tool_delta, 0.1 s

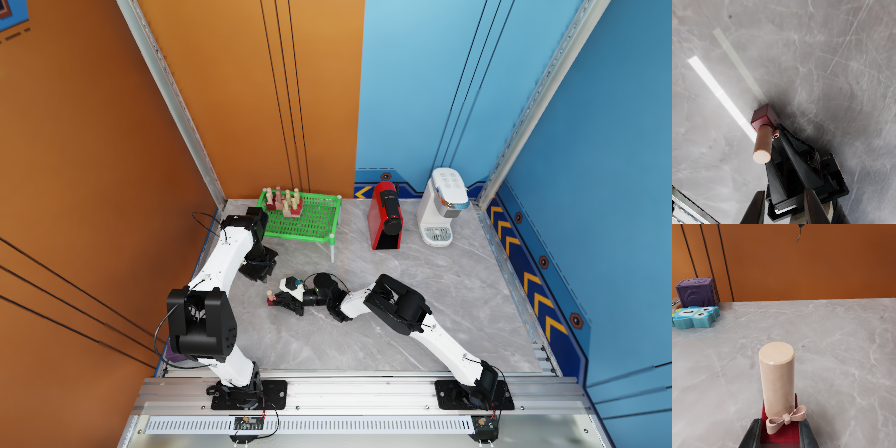R -201 863 394, -99 12 1, 1 2 100, 22. L -220 753 418, 3 100 1, 50 -3 87, 24. Camera 892, 0 77 64, 100 1 0

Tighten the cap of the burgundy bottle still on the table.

R500500500500500500478 L486482529500493469499
